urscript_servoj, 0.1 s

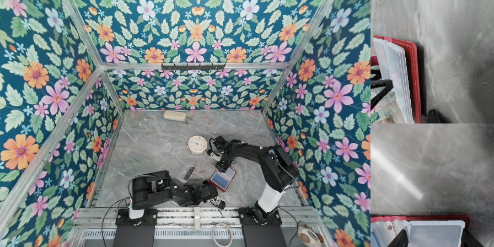R joints 29 103 58 -45 1 -22, 257 -166 15, -1 -2 -100, 78 -63 0, 57. L joints -78 108 42 19 -21 62, 143 -83 11, 48 -54 -69, -54 44 -72, 0. Camera -110 62 911, 62 0 -78, 0 -100 0
servoj([0.5115, 1.7897, 1.0145, -0.7884, 0.0122, -0.3806]) # right
rq_move(103) # right
servoj([-1.3611, 1.8917, 0.7332, 0.3286, -0.3711, 1.0838]) # left
rq_move(255) # left

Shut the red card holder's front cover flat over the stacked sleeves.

servoj([0.5123, 1.7946, 1.0113, -0.7898, 0.0130, -0.3790]) # right
rq_move(114) # right
servoj([-1.3619, 1.8939, 0.7370, 0.3317, -0.3712, 1.0841]) # left
